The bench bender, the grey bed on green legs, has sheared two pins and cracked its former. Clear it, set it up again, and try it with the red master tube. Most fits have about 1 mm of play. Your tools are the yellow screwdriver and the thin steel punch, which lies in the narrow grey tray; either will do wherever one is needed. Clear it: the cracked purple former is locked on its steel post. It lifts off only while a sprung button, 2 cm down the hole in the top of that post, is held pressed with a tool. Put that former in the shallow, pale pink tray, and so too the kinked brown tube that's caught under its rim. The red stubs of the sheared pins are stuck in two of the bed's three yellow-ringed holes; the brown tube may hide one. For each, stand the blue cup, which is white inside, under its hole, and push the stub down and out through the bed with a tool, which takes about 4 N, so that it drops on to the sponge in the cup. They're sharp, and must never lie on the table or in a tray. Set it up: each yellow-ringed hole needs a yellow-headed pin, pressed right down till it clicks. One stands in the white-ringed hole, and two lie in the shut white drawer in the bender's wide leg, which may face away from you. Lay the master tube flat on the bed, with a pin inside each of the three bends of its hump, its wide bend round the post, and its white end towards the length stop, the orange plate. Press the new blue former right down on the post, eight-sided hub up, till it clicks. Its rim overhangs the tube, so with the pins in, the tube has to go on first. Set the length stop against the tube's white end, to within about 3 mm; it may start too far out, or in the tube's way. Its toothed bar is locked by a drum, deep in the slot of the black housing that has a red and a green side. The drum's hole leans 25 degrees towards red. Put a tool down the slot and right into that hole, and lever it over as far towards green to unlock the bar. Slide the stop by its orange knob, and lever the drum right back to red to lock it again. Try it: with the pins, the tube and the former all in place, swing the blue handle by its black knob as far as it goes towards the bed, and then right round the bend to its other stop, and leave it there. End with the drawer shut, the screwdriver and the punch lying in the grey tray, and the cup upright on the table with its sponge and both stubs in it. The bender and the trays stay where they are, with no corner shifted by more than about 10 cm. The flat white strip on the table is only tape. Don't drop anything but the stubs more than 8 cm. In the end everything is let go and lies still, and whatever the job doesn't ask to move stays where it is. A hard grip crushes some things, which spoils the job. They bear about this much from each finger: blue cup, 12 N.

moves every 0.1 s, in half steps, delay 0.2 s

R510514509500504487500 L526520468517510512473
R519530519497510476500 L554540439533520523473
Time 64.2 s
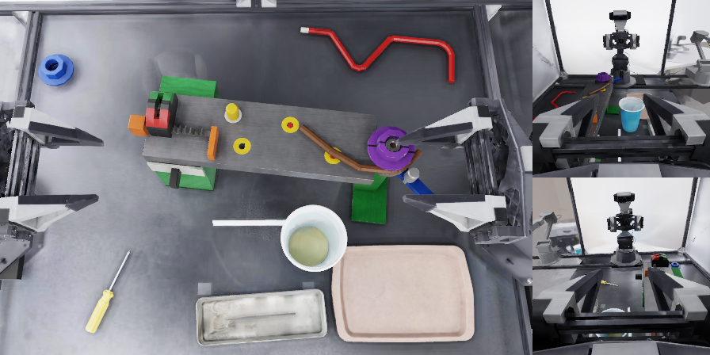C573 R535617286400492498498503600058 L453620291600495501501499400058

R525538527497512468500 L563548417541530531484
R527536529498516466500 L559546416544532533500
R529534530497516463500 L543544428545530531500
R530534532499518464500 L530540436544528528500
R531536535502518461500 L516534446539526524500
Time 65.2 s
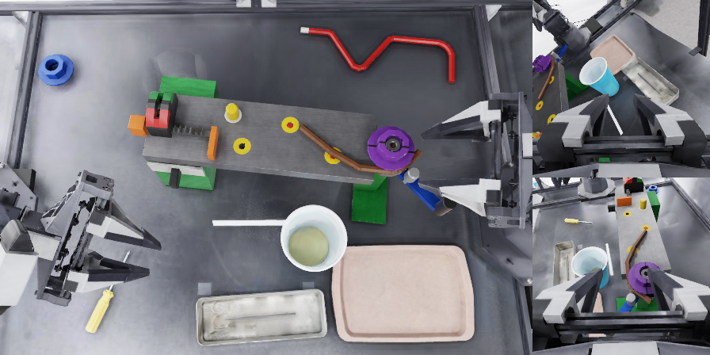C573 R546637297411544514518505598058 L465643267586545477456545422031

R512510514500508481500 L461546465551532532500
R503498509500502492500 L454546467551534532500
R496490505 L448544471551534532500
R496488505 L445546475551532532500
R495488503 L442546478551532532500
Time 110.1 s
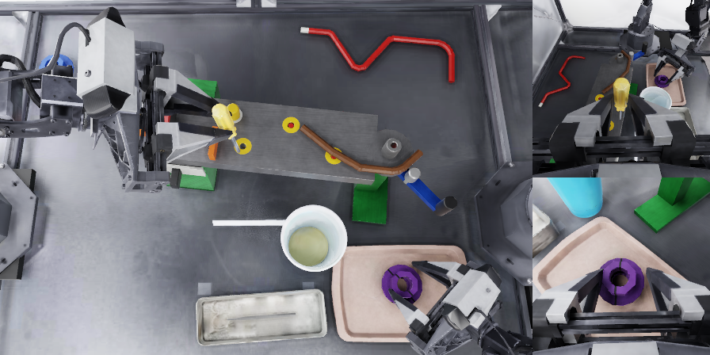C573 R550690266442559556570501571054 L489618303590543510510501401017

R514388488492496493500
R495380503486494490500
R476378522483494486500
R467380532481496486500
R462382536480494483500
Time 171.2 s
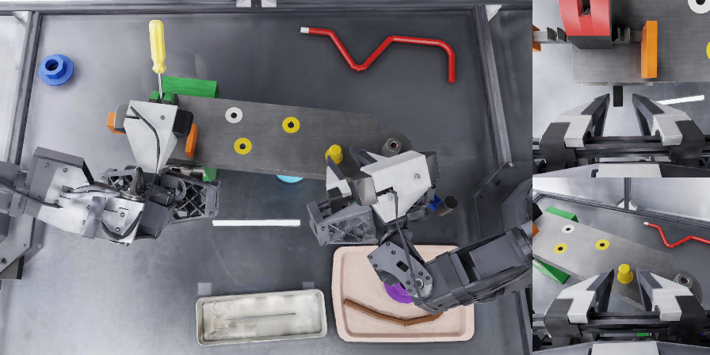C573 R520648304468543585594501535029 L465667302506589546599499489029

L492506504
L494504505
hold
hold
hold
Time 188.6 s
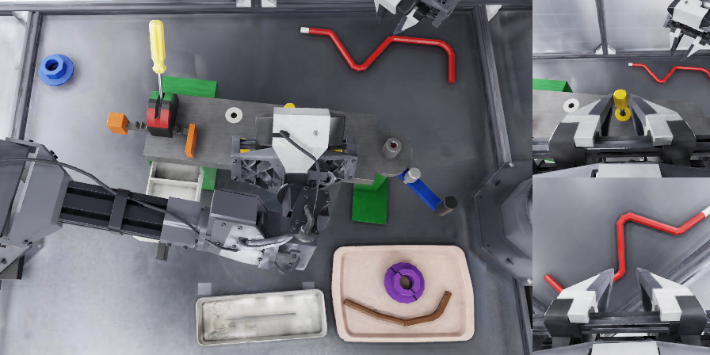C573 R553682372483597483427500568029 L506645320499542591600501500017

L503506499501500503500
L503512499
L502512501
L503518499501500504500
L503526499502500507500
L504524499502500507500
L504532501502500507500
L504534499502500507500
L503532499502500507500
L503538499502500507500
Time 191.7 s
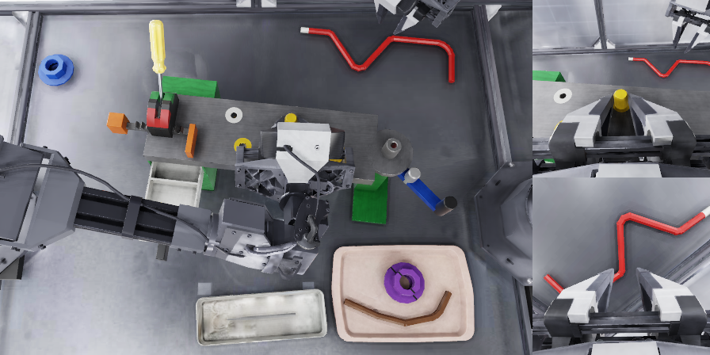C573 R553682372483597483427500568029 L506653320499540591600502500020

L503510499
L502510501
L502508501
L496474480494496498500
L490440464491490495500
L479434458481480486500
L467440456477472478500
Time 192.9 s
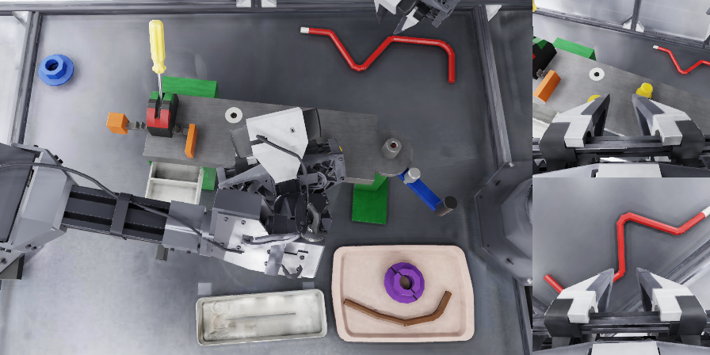C573 R553682372483597483427500568029 L496648311481559579596493529029

L438462462456448459500
L435474459455448461500
L435482459455448461500
L438492458457450462500
L438500458457452464500
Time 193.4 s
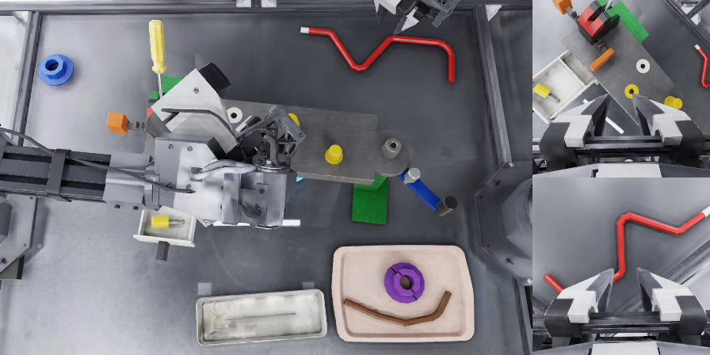C573 R553682372483597483427500568029 L483644303474585547570483569029

L441506459459454464500
L444512458461454465500
L447518461461454465500
L447524461461454465500
L448532459460454467500
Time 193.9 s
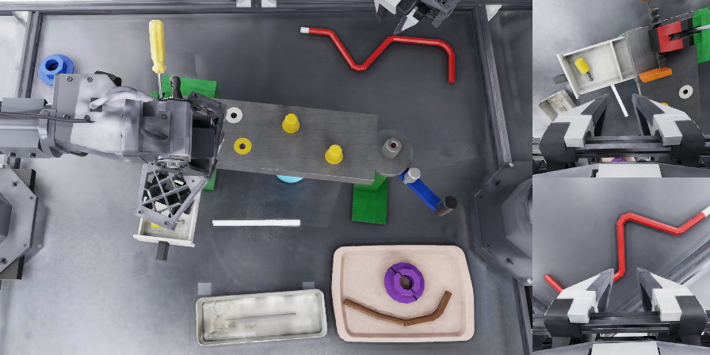C573 R553682372483597483427500568029 L469647295487599511534494594029

L449536461462454467500
L457536464465460470500
L464534468470464474500
L480520477482478484500
L491508487490490493500
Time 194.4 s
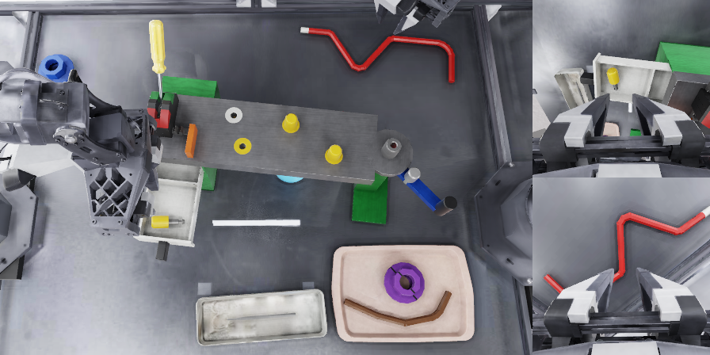C573 R553682372483597483427500568029 L457655287511598485501515599029

L500502492495498496500
L504498495
L504498495
L506498494
L504500495
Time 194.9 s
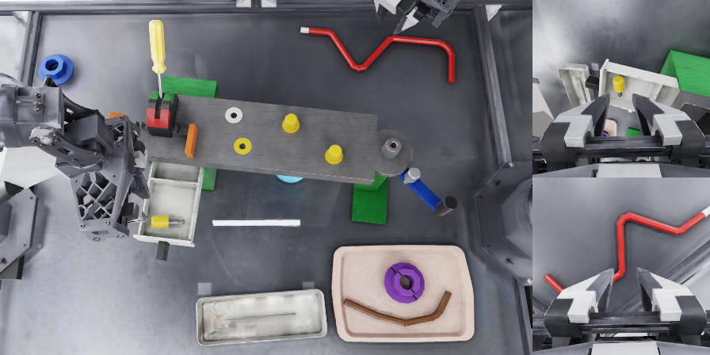C573 R553682372483597483427500568029 L455657285517597481495520598029

hold
hold
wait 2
L508518494
L512534489
L510540488502500501500
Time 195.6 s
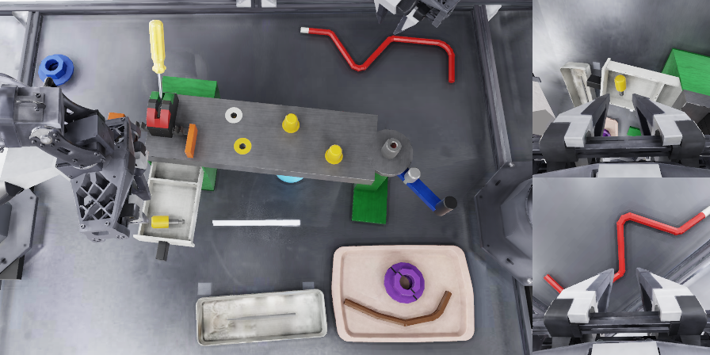C573 R553682372483597483427500568029 L456657285518596480495521598029

L506540487
L505534491
L502532492499500502500
L500526494
L497524495
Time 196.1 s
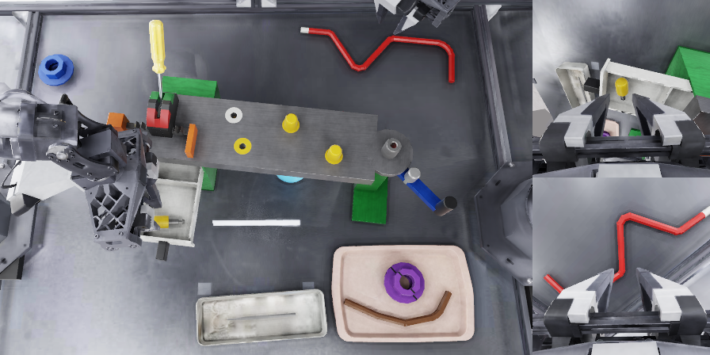C573 R553682372483597483427500568029 L458663283520596481496521598029

L498524493
L498526493
L500524492
L497520495
L497514495
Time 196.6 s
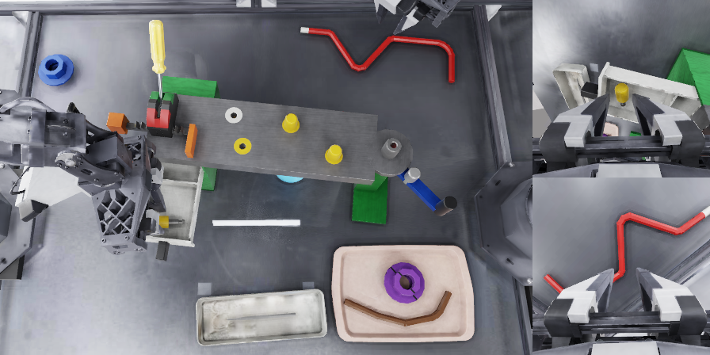C573 R553682372483597483427500568029 L459667283520596480495521598029

L495510494
L495510496
L493510496
L495508494
L495506496
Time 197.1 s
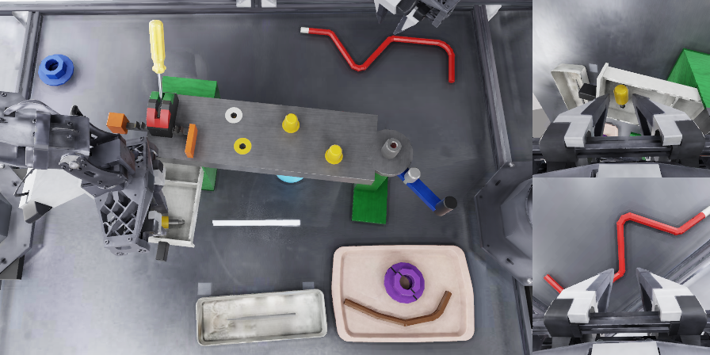C573 R553682372483597483427500568029 L459668283520596480495521598029

L497504497
hold
L498504499
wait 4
L500500500500502500472
L500500500500500500472
L500498500501500498484
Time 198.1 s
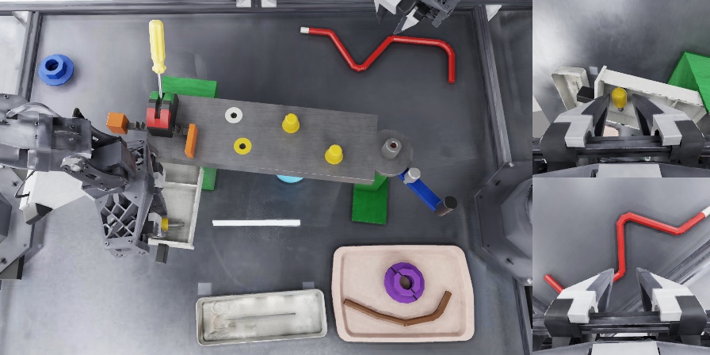C573 R553682372483597483427500568028 L459669282519596480496521598023

L501498503501500498484
L499498502503500499484
hold
hold
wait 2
L497472503
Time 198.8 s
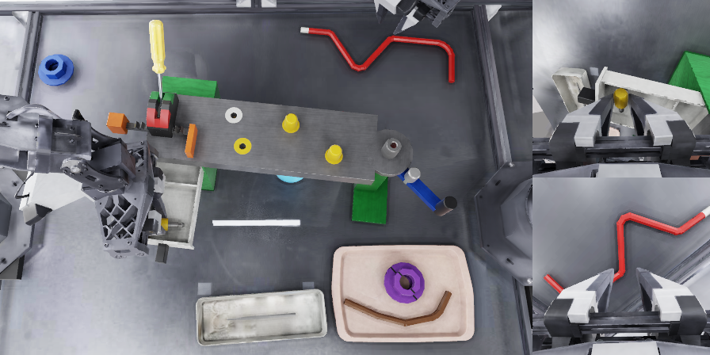C573 R553682372483597483427500568028 L459669282519596481497521598017

L496446507
L497420510
L503410509
L520428523514516510490
L536448534528534523490
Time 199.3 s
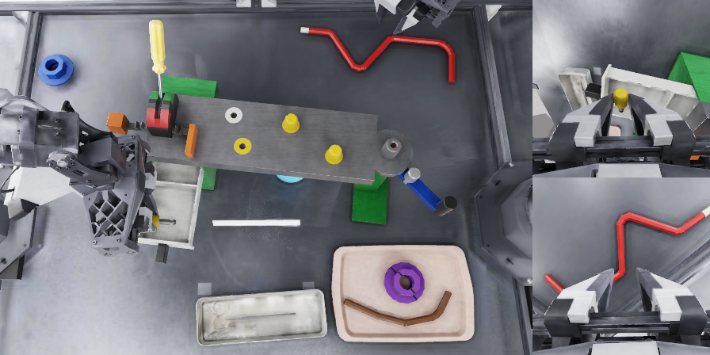C573 R553682372483597483427500568028 L457662282517597481497520598017

L547460538539546535490
L548464536543552538490
L548460536543554538490
L549458538543552538490
L548458540543550536490
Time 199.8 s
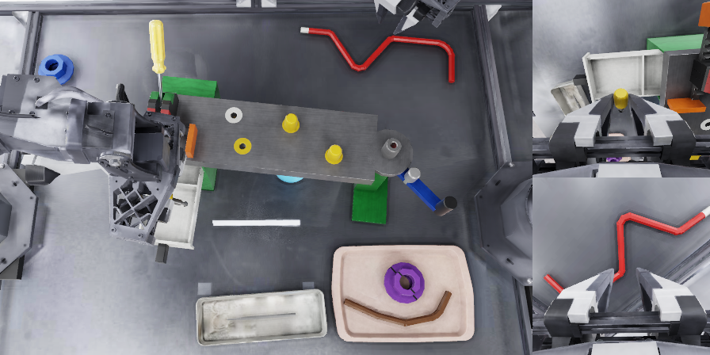C573 R553682372483597483427500568028 L463652289492600502523500597017

L547458538541548536490
L545460537541548536490
L543460536542548534490
L545464537542548534490
L545466537542548534490
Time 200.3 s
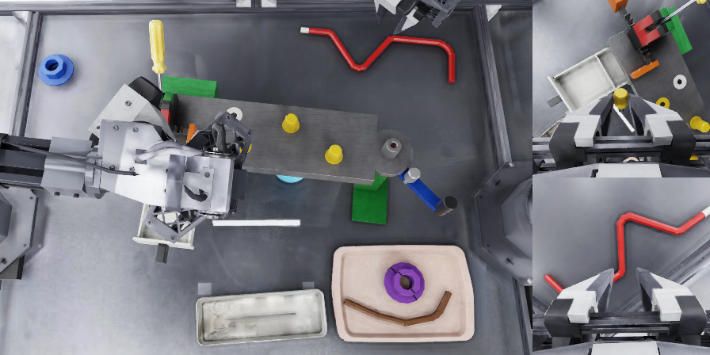C573 R553682372483597483427500568028 L473645298471588538561486578017

L545472537544546534490
L545476539544546533490
L543484536541544531490
L542490534539542529490
L539498531534538525490
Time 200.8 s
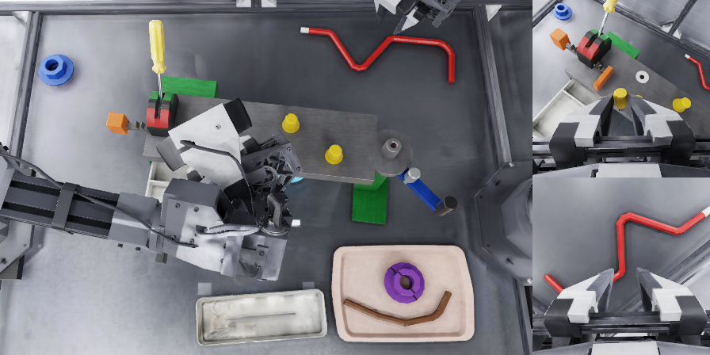C573 R553682372483597483427500568028 L482642305470562573589490545017

L534506527530536524490
L521500519521522515490
L512494510511510505490
L505488506506504500490
L501488504
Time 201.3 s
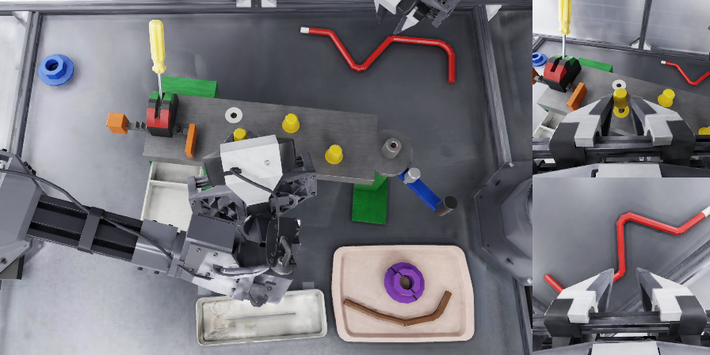C573 R553682372483597483427500568028 L489644310481542589598500521017

L501488503
L501484503
L501486503
L499488502
L499490502
